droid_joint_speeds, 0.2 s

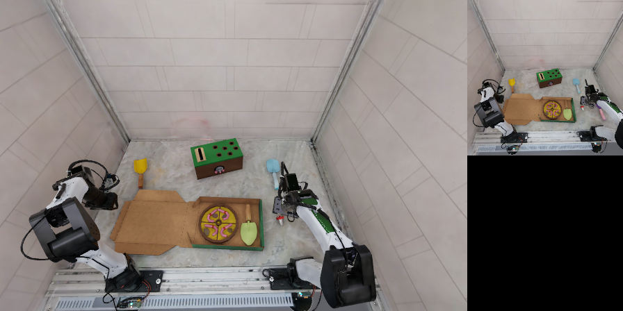R joints 7 70 45 -48 2 20, 247 -286 84, 29 -2 -96, 23 97 5, 57. L joints 34 95 67 -56 5 35, 274 467 79, 14 0 -99, 6 100 1, 41. Camera -122 -58 893, 64 -2 -77, -2 -100 1

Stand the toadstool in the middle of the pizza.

[-0.03, 0.90, 0.79, -0.72, -0.04, -0.58, 0.38, 0.00, 0.00, 0.00, 0.00, 0.00, 0.00, 0.54]
